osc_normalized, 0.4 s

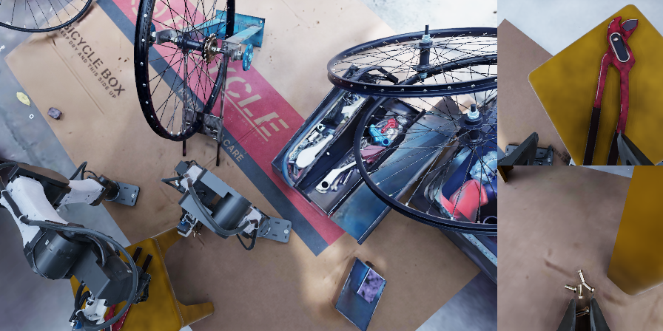R -48 -67 14, -76 14 -64, 19 98 -2, 12. L -204 -32 315, -54 -11 -83, 0 99 -13, 76. Camera 24 -340 1013, 16 15 -98, 22 -97 -11

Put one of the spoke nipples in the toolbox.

[0.016, 0.001, 0.026, 0.010, -0.017, -0.017, 0.85, 0.000, 0.000, 0.000, 0.000, 0.000, 0.000, -0.66]
